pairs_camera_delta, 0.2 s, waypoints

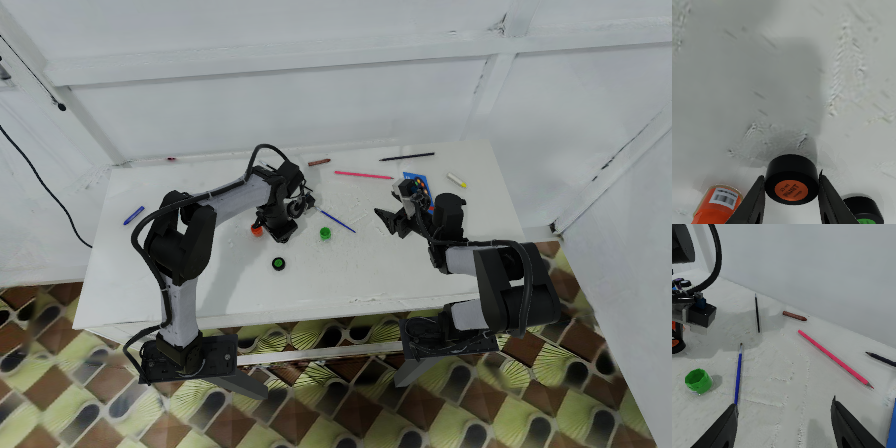R 130 -52 980, -67 -46 58, 71 -62 33, 63. L -151 30 1051, 1 49 87, 64 67 -38, 34. Camera 959, -2 -48 -88

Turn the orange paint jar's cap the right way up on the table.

R: position x=-2 y=-3 z=-1 rotation rx=+0.7 ry=-0.3 rz=+0.0 grip=+1 | L: position x=+2 y=+3 z=+0 rotation rx=-0.1 ry=-0.1 rz=-0.5 grip=-34
